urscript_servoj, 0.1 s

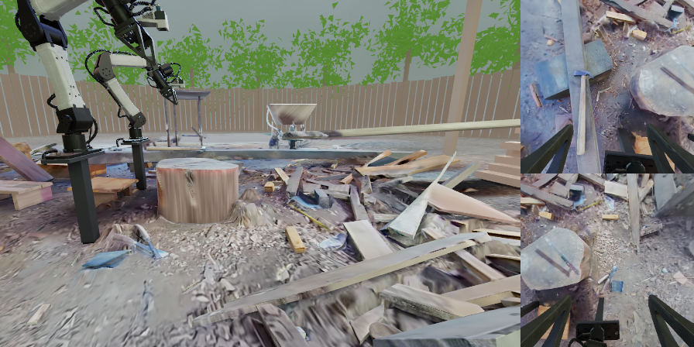R joints -14 77 99 -83 -5 -12, 278 -323 589, 48 -2 -88, -2 -100 2, 94. L joints 41 58 64 -69 18 31, 202 380 501, 53 5 -85, 10 -99 0, 89. Camera 523 -1158 404, 12 97 -22, 99 -12 0
servoj([-0.2366, 1.3485, 1.7215, -1.4532, -0.0891, -0.2037]) # right
rq_move(0) # right
servoj([0.7202, 1.0166, 1.1222, -1.2078, 0.3143, 0.5450]) # left
rq_move(14) # left

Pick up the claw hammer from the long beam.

servoj([0.8677, 0.9702, 1.0276, -1.1523, 0.4583, 0.7253]) # left
rq_move(30) # left
